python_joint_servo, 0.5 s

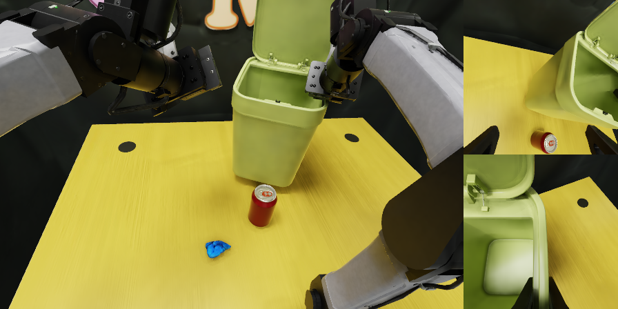R joints -7 85 96 -56 14 11, 388 -318 318, 64 -32 -70, -42 -91 3, 13. L joints -36 83 92 -42 -2 -39, 349 -14 352, 70 -46 -54, -16 -85 51, 91. Camera -76 2 568, 72 -18 -67, -16 -98 8
right.servo_j([-0.127, 1.483, 1.672, -0.981, 0.251, 0.197])
right.gripper.move(0.013)
left.servo_j([-0.628, 1.443, 1.609, -0.730, -0.030, -0.687])
left.gripper.move(0.091)

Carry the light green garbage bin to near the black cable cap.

right.servo_j([-0.432, 1.553, 1.830, -1.250, 0.361, 0.385])
right.gripper.move(0.000)
left.servo_j([-0.380, 1.155, 0.936, -0.143, 0.459, -1.130])
left.gripper.move(0.092)
